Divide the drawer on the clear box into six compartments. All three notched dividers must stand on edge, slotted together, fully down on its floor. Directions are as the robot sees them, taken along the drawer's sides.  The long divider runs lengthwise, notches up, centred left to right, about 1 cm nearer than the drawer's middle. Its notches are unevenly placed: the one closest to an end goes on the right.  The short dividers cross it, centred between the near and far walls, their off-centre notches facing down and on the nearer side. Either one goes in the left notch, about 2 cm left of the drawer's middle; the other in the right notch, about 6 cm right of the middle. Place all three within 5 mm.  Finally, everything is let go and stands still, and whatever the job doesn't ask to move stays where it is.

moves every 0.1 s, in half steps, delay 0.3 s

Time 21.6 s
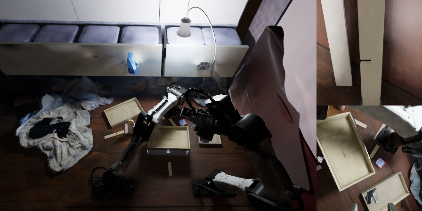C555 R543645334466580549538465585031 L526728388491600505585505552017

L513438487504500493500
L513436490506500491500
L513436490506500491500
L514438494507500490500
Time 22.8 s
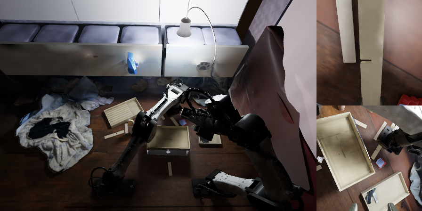C555 R543645334466580549538465585031 L528719386495600507585501553017

L499512501
L499514501
L499514501
L500512500
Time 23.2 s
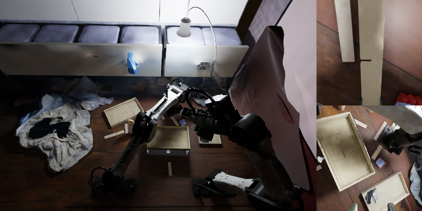C555 R543645334466580549538465585031 L528719387495600508585500553017

R501516499501498487500 L513494498497484486500
R503532497501498473500 L525476497494468472500
R477560480507478450500 L523426497494452452500
R457586469512460431500 L516374501497442441500
R449596478527450409500 L503318497498438428500
R458586500547450398500 L501278496501438419500
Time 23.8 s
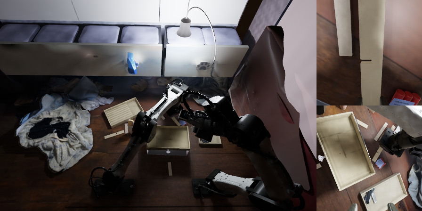C555 R541647332468581548529460587031 L530719385502600503579497561017

R472564537568454390500 L508282460491450415500
R484542562582458387500 L518302431478462414500
R482520569591460387500 L524334398465476416500
R468504564592456389500 L526348382458484417500
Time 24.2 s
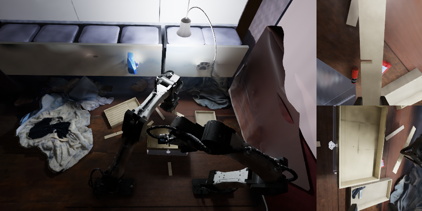C555 R527662325489584553478446581031 L527692383532594505552478582017

R454500542584454397500 L517354371455492420500
R447502523575456406500 L510350367457496421500
R458502509559464426500 L496364373465498430500
R470504505545474443500 L486378380471500438500
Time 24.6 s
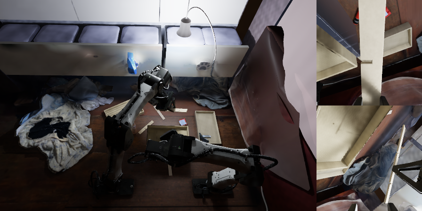C555 R521668332510558581432445548031 L528673365563577493533482593017

R489496506531484463500 L485408410481500454500
R499492510522490474500 L488430438488502463500
R503494508517494480500 L495456468494502475500
R506496508513496481500 L500470486498502482500
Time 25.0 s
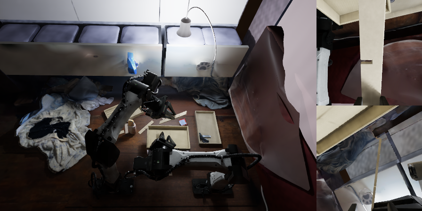C555 R514671331509538592413458526031 L525657346581556483527491596017

R507498507511496483500 L501474493503500486500
R509498506511496483500 L500474494505500486500
R507500504508498486500 L500476494505500486500
R504498504507498490500 L499474493507502487500
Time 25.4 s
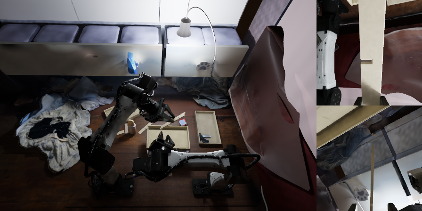C555 R514670332509535593412459523031 L524655342584551480526494596017

R504498501504500493500 L499476496506502489500
R503502500501500493500 L499482499504502493500
R503502500 L500490500
R504502499 L500496500
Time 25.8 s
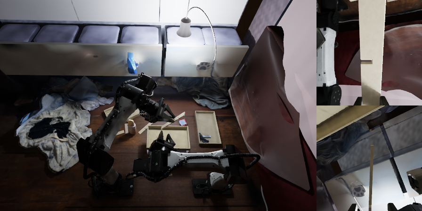C555 R514670332509530595410462521031 L524653342586548481526493596017

R504500499
hold
hold
hold
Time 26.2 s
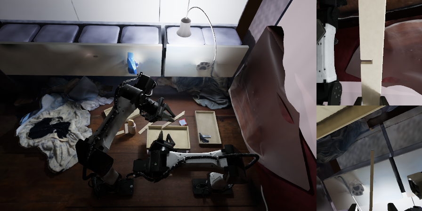C555 R514670332510530595409465520031 L524652342586547480526492596017

hold
hold
R482502507497496506500
R466504517496490507500
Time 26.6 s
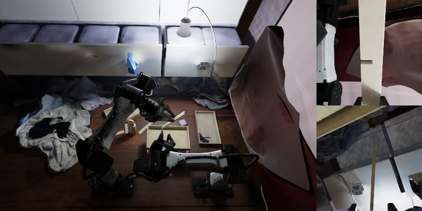C555 R515670332510530595408466520031 L524652342586547480526492596017

R474502536496492510495
R492494551496494513495
R515484559497500514491
R523480556499502516493
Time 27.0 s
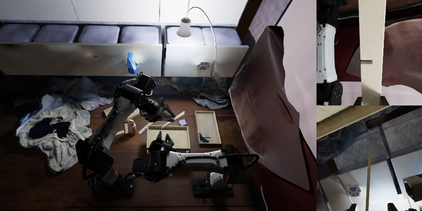C555 R512672333507530595407467517029 L524652342586547481526491596017

R513486541497502514500
R507492530497500511500
R497494517496498513500
R496494510496498513500
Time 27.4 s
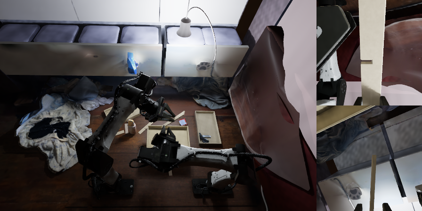C555 R517670342510530595408467520021 L524652342586546481526491596017

R496490507497498514500
R497490506497500514500
R497490506497500514500
R499492507497500514500
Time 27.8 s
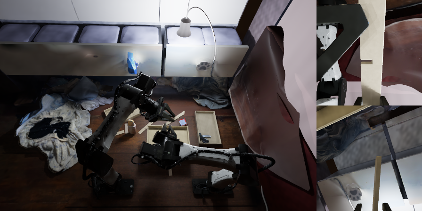C555 R517671343510530595407468520021 L524652342586546481526491596017

R497492506497500514500
R499494504499500510500
R496498501
hold
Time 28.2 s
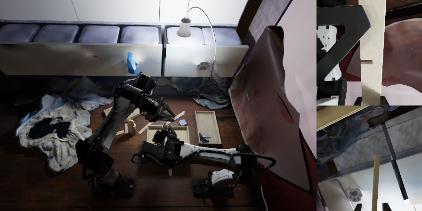C555 R517670344509531595409464520021 L524652342586546481526491596017

hold
hold
hold
R500502500500500500491 L501500501500498500490
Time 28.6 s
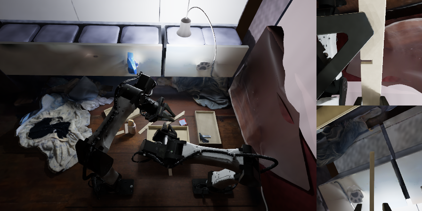C555 R517669344508532594410462520021 L524652342586546481526491596017

R500502500500500500491
R500502500500500500488
R500502500500500500490
R500502500500500500494
hold
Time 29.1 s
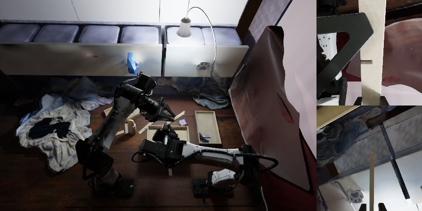C555 R517669344507532594410462520006 L524652342586547481526491596017

hold
hold
L501500499499500499516
L501500499499500499516
L501502499500502500512
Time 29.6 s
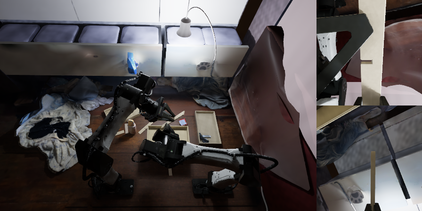C555 R517669344507532594410462520002 L524652342586547482526490596017

L501504499
L500506497
L500506497
L484508490499504504500
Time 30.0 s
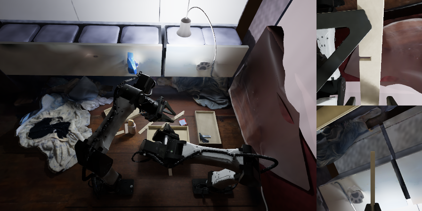C555 R517670344507532594410462520003 L524651342587547482525490596032

L469508483497508509500
L445514516504498516500
L427514555513486524500
R487530493476498519498 L409542590517472537500
R474560483449496537498 L399574606518464548500
R467568482427502560498 L382600606512458556500
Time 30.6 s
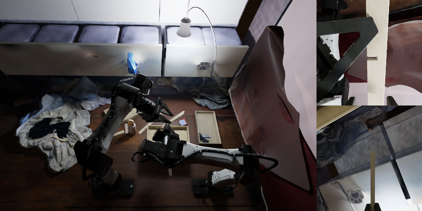C555 R517670344507532594410462520003 L518651344585550486523487596032

R462562482413510577498 L371610606511454561500
R456536476406520590498 L357614601508450564500
R452514467402526597498 L348610598509448565500
R457510455396534594498 L340598589509448565500
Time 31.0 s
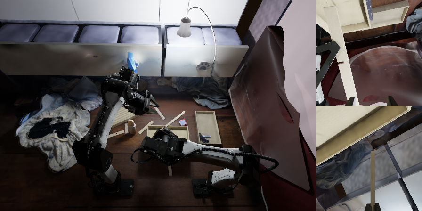C555 R515680343500557582418453533003 L501660358573568507506483598032

R465512447391540586498 L333588580508446564500
R478516442388546575498 L330578563504446562500
R484518442385550566498 L328574547501446559500
R490516456396550555498 L343584520491454558500
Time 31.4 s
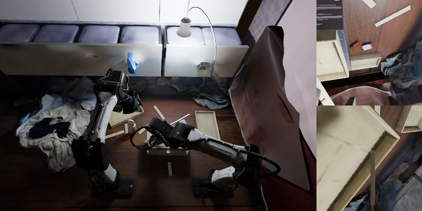C555 R512684343483585550450449570003 L479674370547585525487479597032

R493512470407550546498 L359596499481460554500
R490500479431538533498 L384612473469470551500
R489490486451528527498 L401626459460476550500
R484484485468514519498 L416632443452482546500
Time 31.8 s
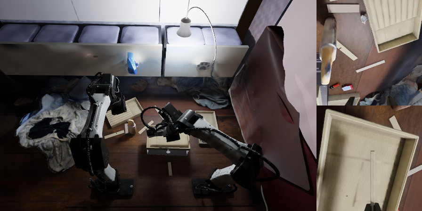C555 R516689341469594514485480597003 L458686373519594529471478593032

R481482487479508516498 L426630433450486540500
R481484487485504513498 L440598438459490533500
R483484492487504510498 L451572447466492526500
R484484493489502509498 L463540469480494520500
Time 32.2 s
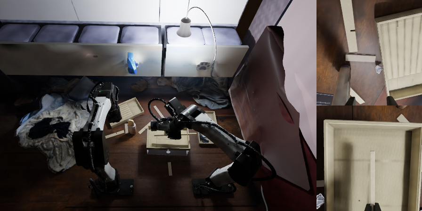C555 R516690340463593504497495600003 L448705365501600509467492594032

R486484495489502509498 L469524483486496517500
R487486496493502507498 L473518488489496514500
R493492496494502506498 L474516489489496511500
R496496496 L476516488489496511500
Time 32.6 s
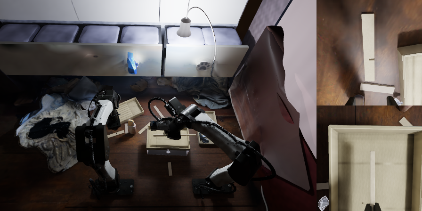C555 R515689340460592501498498600003 L445712360495600500466498594032

L476516488489496511500
L481512487490496510500
L487506490493498507500
L493502490
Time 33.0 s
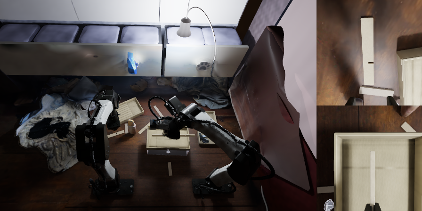C555 R514688339458591499499501600003 L444713360492600498465499594032

L497502492
L500500492
L501500493
L503500491
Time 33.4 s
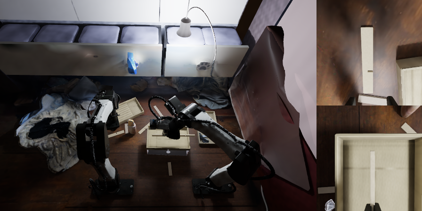C555 R514688339458591499499501600003 L442713359489599496464499593032

L501500493
L501500496
hold
hold
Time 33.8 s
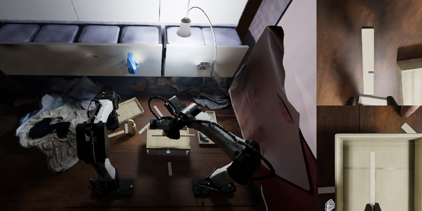C555 R514688339458591499499501600003 L442713359489599495464500593032

hold
hold
hold
R501510504503504491498
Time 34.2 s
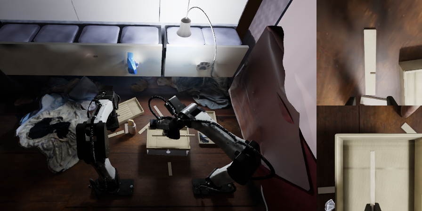C555 R514688339458591499499501600003 L442714358489599495464501593032

R504518507504508482498
R493530501505506480498
R483536495505500480498
R483538489504498484498
R490542490501498487498
R497536494503502491498
R500534494501502493498
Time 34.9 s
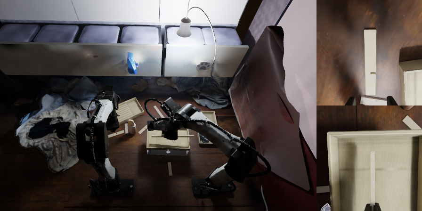C555 R512693339466594498500502600003 L442714358489599495464501593032

R496528496503502494498
R491522497
R480520497
R472518497504498499498
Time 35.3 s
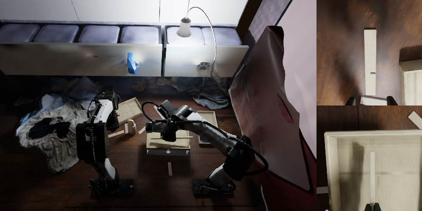C555 R512695338468595498501502600003 L442714358489599495464501593032

R466514500504496504498
R463506506507496510498
R469502509507498515498
R473504505507498518498
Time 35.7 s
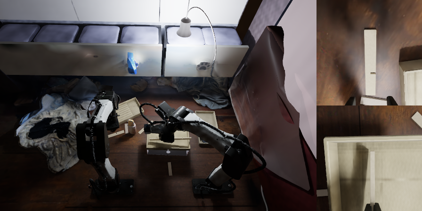C555 R510697337470595497501503600003 L442714358489599495464501593032

R483512497503498517498
R494516492500498517498
R499510493502498516498
R504506496502498513498
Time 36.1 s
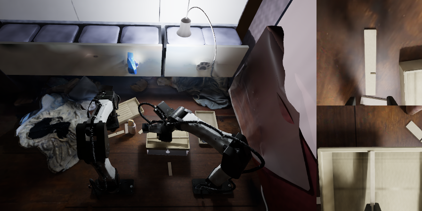C555 R507699339466594499500501600003 L442714358489599495464501593032

R503506497503498508498
R503504497503498506498
R504504496503498506498
R504504496
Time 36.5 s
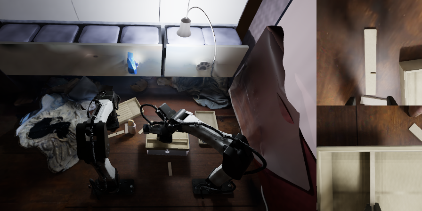C555 R507700339461592498501503600003 L442714358489599495464501593032

R504504496
R504502496
R504502496
R504502496
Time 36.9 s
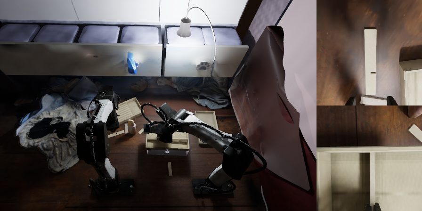C555 R507700339460591498501502600003 L442714358489599495464501593032

R503500497
R503500497
hold
hold
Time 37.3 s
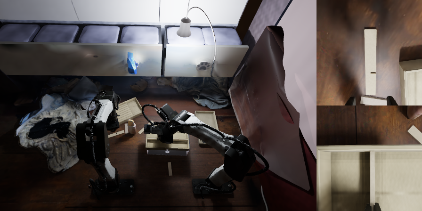C555 R507700339458591499501501600003 L442714358489599495464501593032

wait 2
R501500499
R500502500
R501504499
R500506500
R501506499
R500506500
R500506500
R500506500
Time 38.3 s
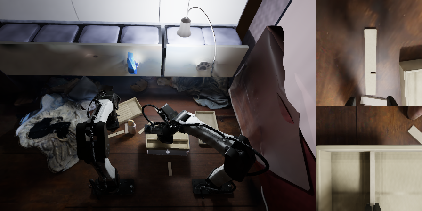C555 R507700339458591499500501600003 L442714358489599495464501593032

R500506500500500497514
R500506500500500497507
R500506500
hold
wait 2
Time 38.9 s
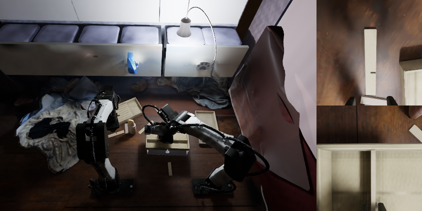C555 R508701338458591499500501600008 L442714358489599495464501593032

hold
R499502501501500499506
R500502503501500499506
hold
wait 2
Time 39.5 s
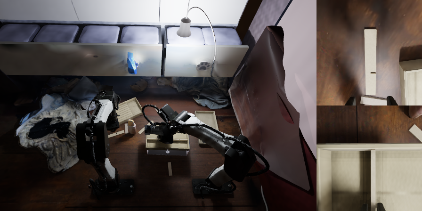C555 R508701338459591499500501600013 L442714358489599495464501593032

hold
hold
hold
hold
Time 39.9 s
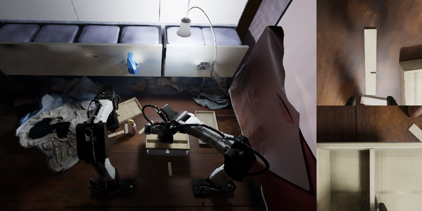C555 R508701339459591499500501600013 L442714358489599495464501593032

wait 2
R499498504
R499498504
R497498503
R497496503500500503494
R497494503500500503494
R497494503500500503491
R497494503500500503495
R497494503
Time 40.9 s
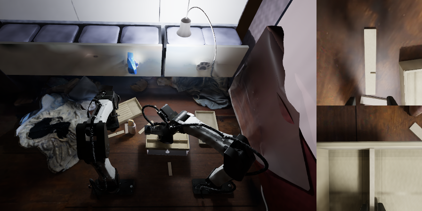C555 R508702339460592499500501600006 L442714358489599495464501593032

R497494503
R497496503
R497496503
R497496503
R496496501500500503514
R497496500501500501512
R497496500501500501509
R497496500
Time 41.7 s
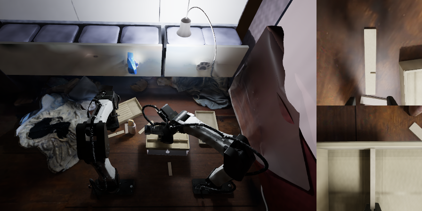C555 R508702339460591499500501600005 L442714358489599495464501593032

R497496500
R497496500
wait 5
R504494493497500497500 L500510514508506494500
R510490487494500494500 L499520530518510487500
R508476489494500494505 L480542517518508484500
R511468489494500494505 L466562498514506483500
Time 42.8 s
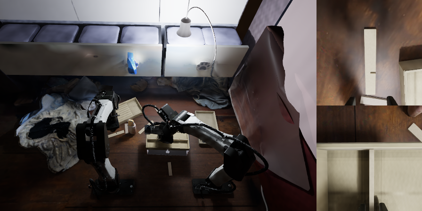C555 R508701339459591500500501600014 L442714358489599495464501593032

R508466491496500496506 L464570479508502486500
R508470491497500497500 L471568478506500489500
R510486487496500496500 L487558487506504491500
R513498484494500494500 L497552494504504496500
